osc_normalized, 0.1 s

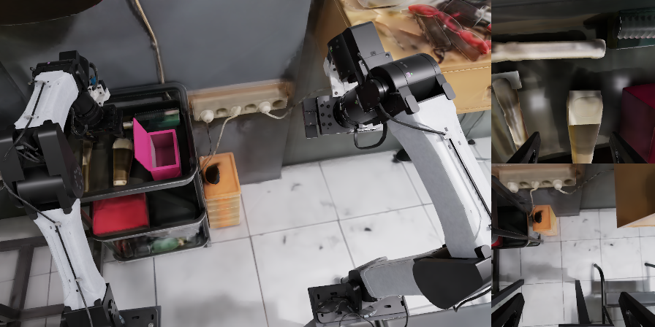R 279 -210 310, 46 1 -89, 3 -100 1, 95. L 459 284 86, 10 -12 -99, -3 -99 12, 68. Camera -121 18 848, 52 -8 -85, -12 -99 2

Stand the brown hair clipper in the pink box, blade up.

[0.000, 0.000, 0.000, 0.000, 0.000, 0.000, -1.00, -0.001, -0.012, -0.016, 0.001, 0.002, -0.006, -0.44]
